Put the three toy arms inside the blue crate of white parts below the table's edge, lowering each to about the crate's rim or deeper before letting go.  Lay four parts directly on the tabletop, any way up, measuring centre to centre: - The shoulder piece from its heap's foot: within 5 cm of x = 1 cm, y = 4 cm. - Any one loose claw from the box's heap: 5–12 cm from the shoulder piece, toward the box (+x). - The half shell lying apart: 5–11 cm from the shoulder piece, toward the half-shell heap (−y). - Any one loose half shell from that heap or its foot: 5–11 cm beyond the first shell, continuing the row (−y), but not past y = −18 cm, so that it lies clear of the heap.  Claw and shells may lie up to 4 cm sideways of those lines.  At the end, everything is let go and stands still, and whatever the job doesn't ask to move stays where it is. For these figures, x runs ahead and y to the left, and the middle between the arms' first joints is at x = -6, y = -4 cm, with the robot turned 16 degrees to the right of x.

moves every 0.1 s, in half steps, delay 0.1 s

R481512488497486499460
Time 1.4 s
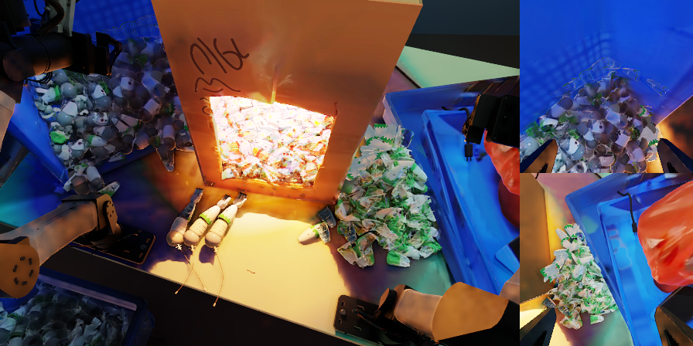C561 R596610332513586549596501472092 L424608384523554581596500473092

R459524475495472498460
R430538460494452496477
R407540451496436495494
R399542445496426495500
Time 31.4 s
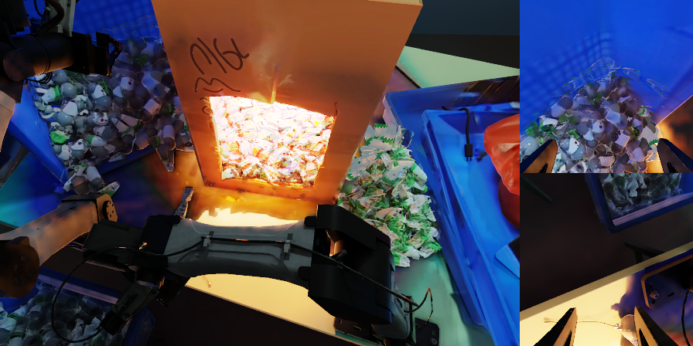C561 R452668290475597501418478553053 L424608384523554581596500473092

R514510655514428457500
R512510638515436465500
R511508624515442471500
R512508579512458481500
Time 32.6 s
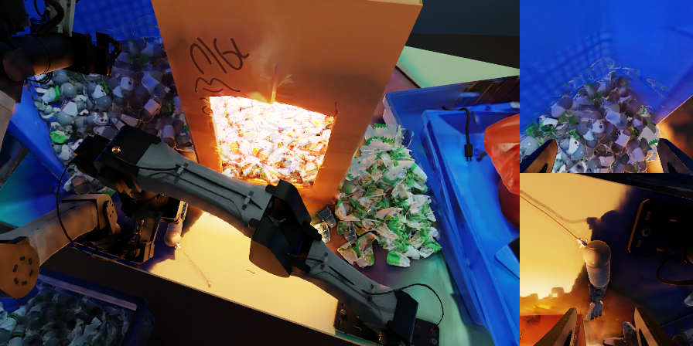C561 R453665319497600505401497513053 L424608384523554581596500473092

R515522512500496489500
R515520512501498491500
R515520512503498490500
R517522513502498489500
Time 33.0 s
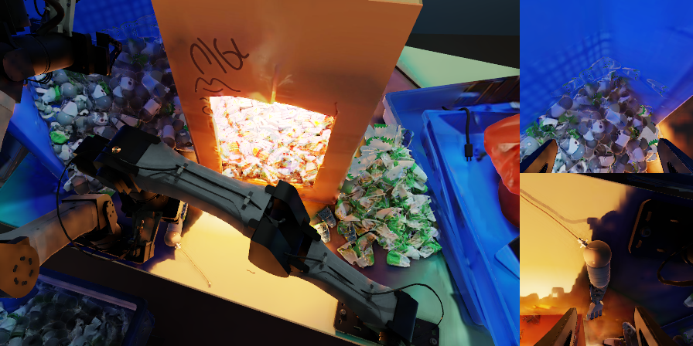C561 R453665319497600504401497513053 L424608384523554581596500473092

R519522510500498489500
R517520511500498489500
R517522511500498489500
R515520512501498491500
R515522512501498491500
R517522511500498489500
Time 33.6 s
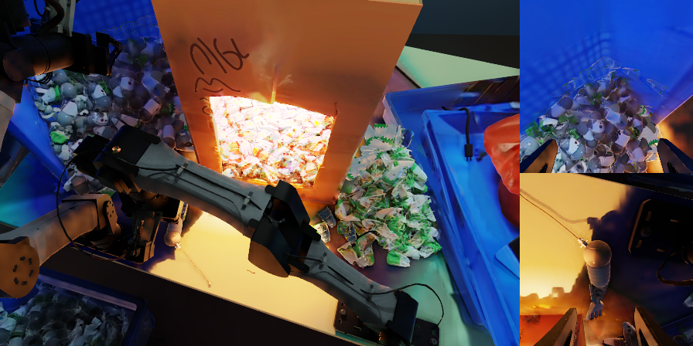C561 R453665319497600504401497513053 L424608384523554581596500473092

R519522510502498489500
R517520513502498489500
R519520510500498489500
R515520512501498491500
R515522512501498491500
R519522510500498489500
R517534513497494492500
R516548515492492496500
R522554513490492497500
R521538511492492501500
R517520506493492505500
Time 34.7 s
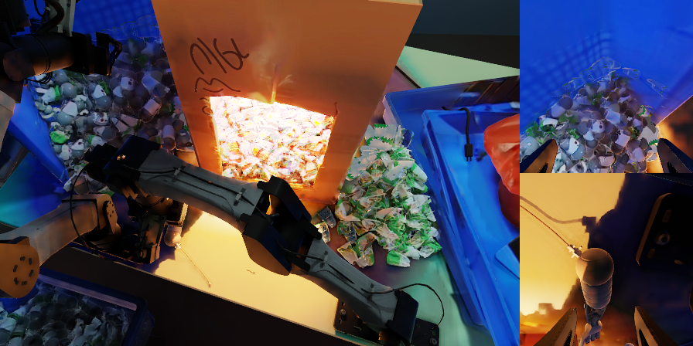C561 R453675320499600502401499511054 L424608384523554581596500473092

R514510503493492505500
R516498503494494502500
R517498505
R515500505
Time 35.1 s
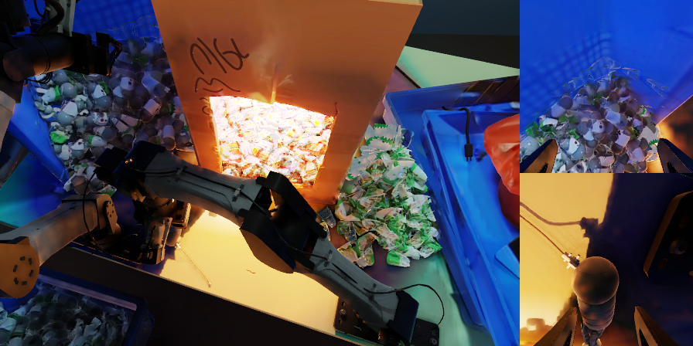C561 R453680320497600499400497509054 L424608384523554581596500473092

R515502505
R517502505
R515502507
R515502507
